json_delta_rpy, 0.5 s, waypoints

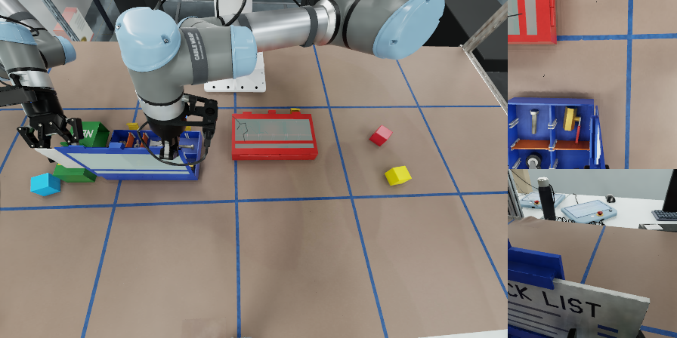R 493 -483 150, 77 17 -62, 22 -98 1, 55. L 520 -158 216, -1 -18 -98, 100 -4 0, 14. Camera 803 7 704, -41 7 -91, 5 100 5

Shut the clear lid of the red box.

{"right": {"position": {"x": 0.8, "y": 41.3, "z": 1.3}, "rotation": {"roll": 0.3, "pitch": -0.1, "yaw": 0.0}, "grip": 0.62}, "left": {"position": {"x": -0.1, "y": 0.0, "z": -0.1}, "grip": 0.00}}
